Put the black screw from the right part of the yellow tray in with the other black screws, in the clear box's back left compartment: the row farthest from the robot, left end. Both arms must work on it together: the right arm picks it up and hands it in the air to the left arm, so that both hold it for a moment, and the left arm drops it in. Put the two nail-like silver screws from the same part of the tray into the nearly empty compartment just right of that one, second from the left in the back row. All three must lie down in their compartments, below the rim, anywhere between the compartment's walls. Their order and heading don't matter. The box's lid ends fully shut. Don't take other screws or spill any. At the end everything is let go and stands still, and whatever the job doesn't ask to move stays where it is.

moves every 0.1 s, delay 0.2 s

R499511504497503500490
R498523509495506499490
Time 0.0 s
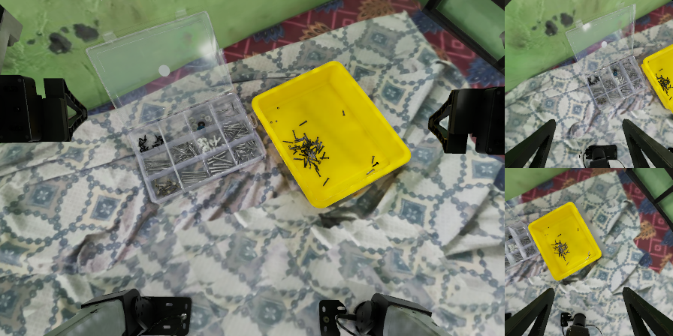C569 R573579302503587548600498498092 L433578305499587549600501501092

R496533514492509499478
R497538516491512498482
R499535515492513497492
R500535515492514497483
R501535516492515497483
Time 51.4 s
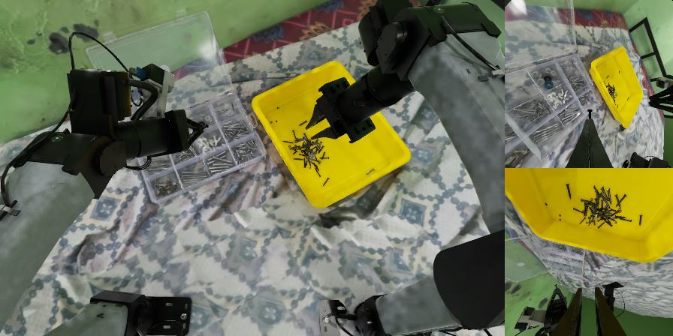C569 R531615317456590499550524417019 L474617321551569552584446489002

R535523499494502484500 L463512504502490516500
R537526498492502482495 L460515503502489517500
R540529495491503481495 L457517503501488518500
R535527496491502484500 L463515502501490516500
R538528494491503482500 L461516504502489517500
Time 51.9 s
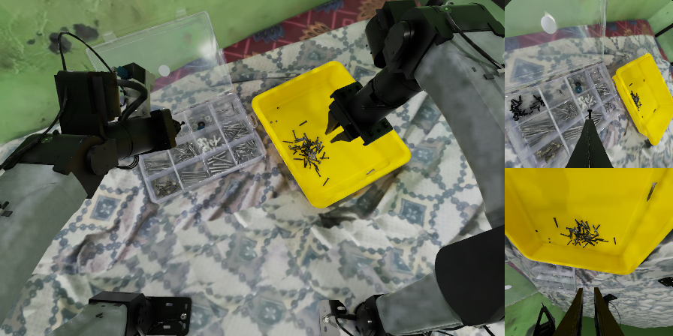C569 R541619316474597497552511415014 L461621324530575559593464499002

R542532491489504480500 L458521505502488519500
R536530490489503483500 L464521502500489516500
R537534490489504483495 L465528502498489517500
R536536490489504484495 L466535503498488517500
R533535489489505485500 L469537500497489516500
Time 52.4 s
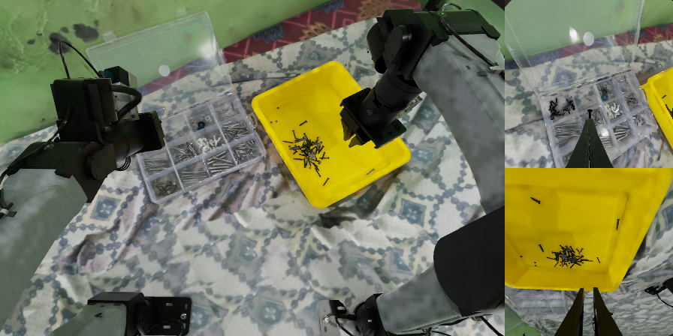C569 R552624315493599493551497414011 L450625327509575566598481509002

R531536490490505486500 L473537497496490513500
R528535491492504488500 L478532499497492511500
R526534490492504489500 L483530499497494509500
R524531489491504490500 L486528496496495507500
R521528489491504491500 L488524496497496506500
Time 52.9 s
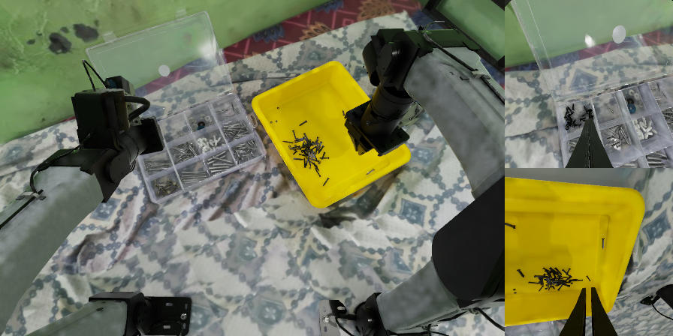C569 R560633314507599489548487413009 L442635330491574566598495519002

R519525491492503493500 L490521496497497505500
R518524491493503494500 L492520496497498504500
R517523491493503494500 L494519495496499503500
R516523489493503494500 L494519495497499502500
R516523489493503494500 L494518496497499502500
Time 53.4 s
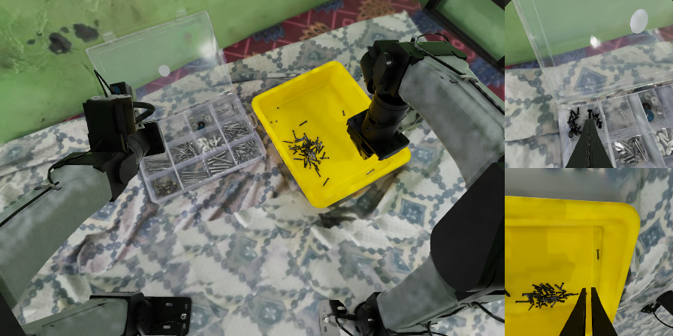C569 R563637314513598487546482413009 L440640331487574566598499521002

R515522490493503495500 L494517495497499502500
R513519490493503496500 L494515494496499502500
R511517491493503497500 L494512493497499502500
R510516491493503497500 L494511494497499502500
R510516491494503498500 L494511494497498501500
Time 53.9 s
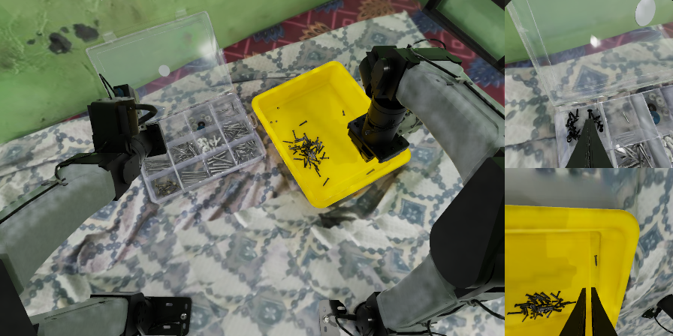C569 R565639314516598486545480413009 L440642332487574566598499521002

R510515491494503498500 L494511494497498501500
R510515491494502498500 L494511494497498501500
R509515491494502498500 L494511494497498501500
R509515491494502498500 L494511494497498501500
R509515491494502498500 L494510494497498501500
R509515491494502498500 L495509495498499501500
R509515491494502498500 L496505497
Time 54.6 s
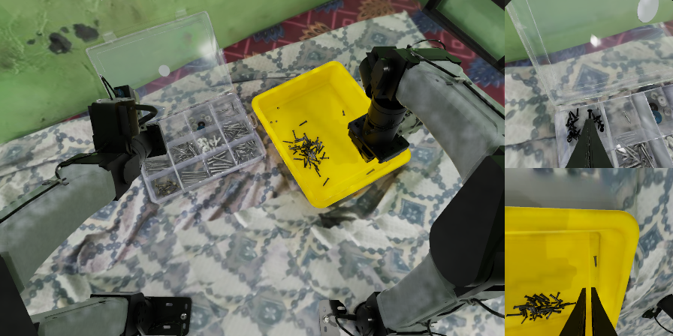C569 R565639314516598485544480413009 L439643331486575565598500521002

R508512492495502498500 L497503497
R505507495497501499500 L498503497
R502503499 L498503498
L498502498
L498502498
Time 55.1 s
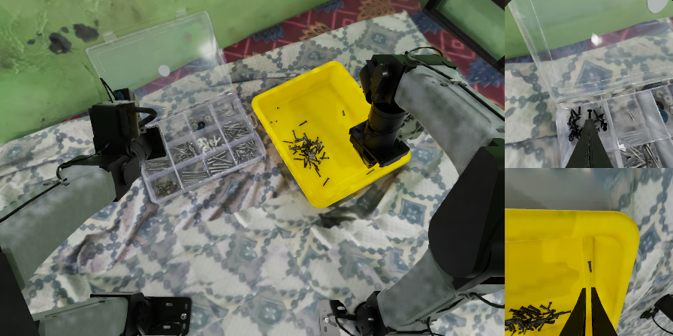C569 R567643311517597481543475413009 L439644330486575564598500522002

L498502498
L498502498
L498502498
L499501499
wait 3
R505503500500500500505 L499500500500499501514
R509505501500499500505 L499500500500499501511
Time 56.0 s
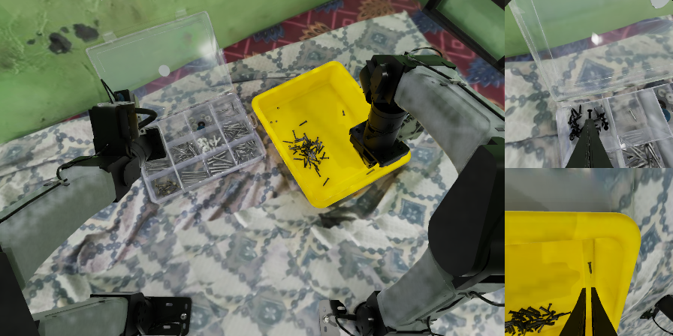C569 R567643311517596480543475413009 L439644330485576564598500522002

R511507500 L500500500500500500505
R509506500499497500500
R506504499499496500500
R505505499499496500500
R505506499499497500500
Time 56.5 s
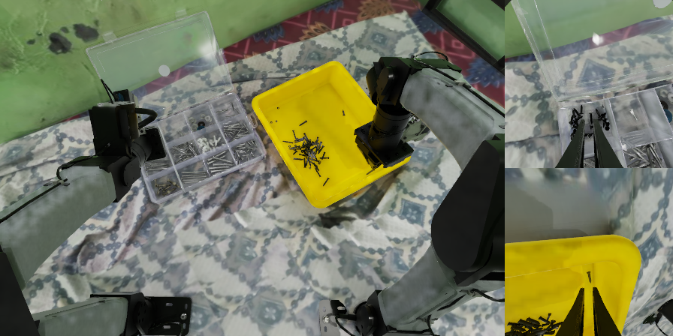C569 R571645312518597481541475412013 L438644330484576564597501522013

R505507499
R504505499
R502503499499497500500
hold
hold
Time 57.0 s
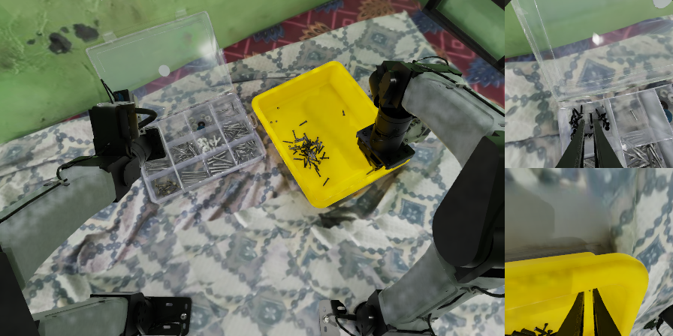C569 R573648312518596481541475413013 L438644330484576564597501522013

hold
hold
R499503500
R500505499
R500507499
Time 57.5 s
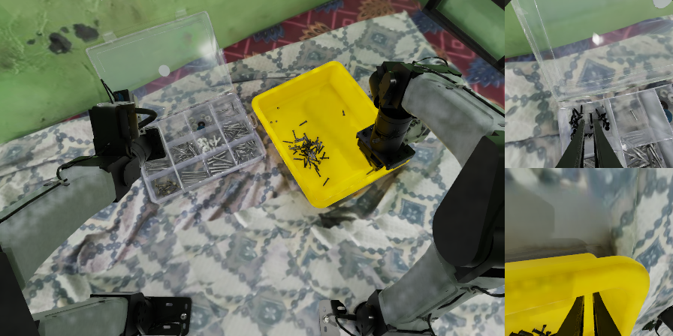C569 R573648312518596481543475413013 L438644330484576564597501522013

R500508498
R500508498
R500505498
R499503498
R500502498
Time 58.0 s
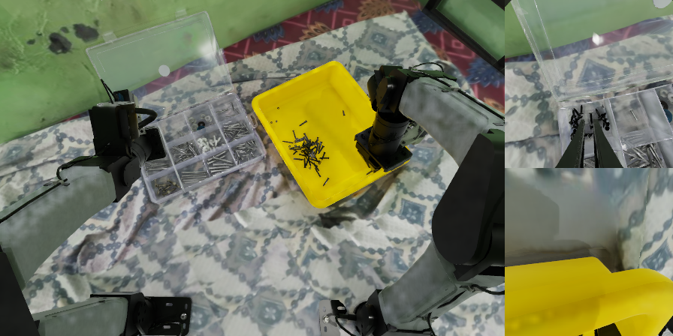C569 R573651312518597481544475414013 L438644330484576564597501522013

R500502498
R499502498
R499502498
R500502498
R500502498
R499502498
R499502498
R500502498
R500502498
R499502498
R500502498499500501495
R500502498499500501495
R499501499499500500495
